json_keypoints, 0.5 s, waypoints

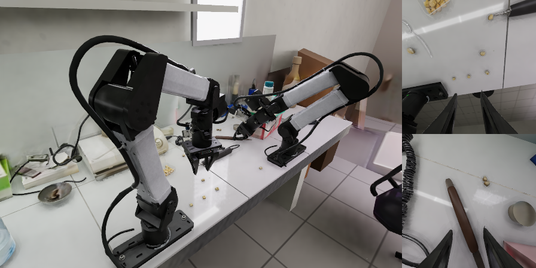R 218 -247 25, 62 18 -77, 34 -94 5, 49. L 60 109 101, -1 0 -100, -23 -97 0, 37. Camera -350 476 519, 66 -58 -48, -65 -76 2
{"right": {"points": [144.5, -268.6, 117.3, 206.6, -214.1, 23.7, 230.4, -278.9, 27.2]}, "left": {"points": [61.5, 109.4, 220.5, 53.7, 81.3, 100.6, 66.7, 137.3, 100.4]}}

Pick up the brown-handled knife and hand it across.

{"right": {"points": [140.1, -268.0, 110.7, 200.5, -215.1, 15.2, 224.0, -279.2, 19.1]}, "left": {"points": [65.1, 109.8, 222.1, 58.8, 82.1, 101.9, 70.4, 138.8, 102.2]}}
